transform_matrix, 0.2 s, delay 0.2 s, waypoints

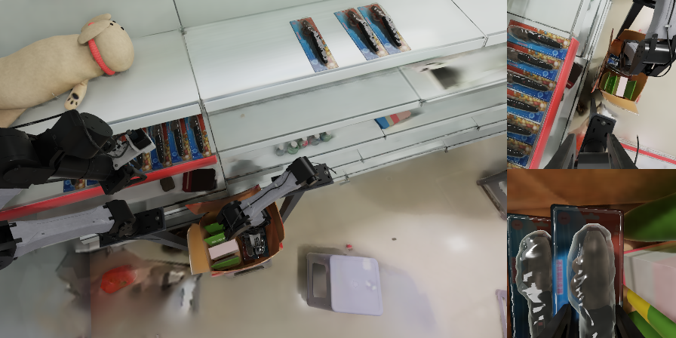R -96 -71 -409, -27 28 -92, 10 96 27, 40. L 55 162 271, 15 -40 -90, -94 -34 0, 30. Camera -233 -52 816, 37 -10 -92, -27 -96 0
right matrix: -0.958 0.096 -0.269 -0.096 0.017 0.959 0.282 -0.071 0.285 0.265 -0.921 -0.409; gripper: 0.040
left matrix: 0.310 -0.940 0.146 0.055 -0.850 -0.343 -0.401 0.162 0.427 0.000 -0.904 0.271; gripper: 0.030

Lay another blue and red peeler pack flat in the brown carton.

right matrix: -0.952 0.092 -0.291 -0.098 -0.001 0.953 0.304 -0.065 0.305 0.290 -0.907 -0.430; gripper: 0.000
left matrix: 0.307 -0.941 0.144 0.055 -0.857 -0.339 -0.389 0.162 0.415 -0.004 -0.910 0.271
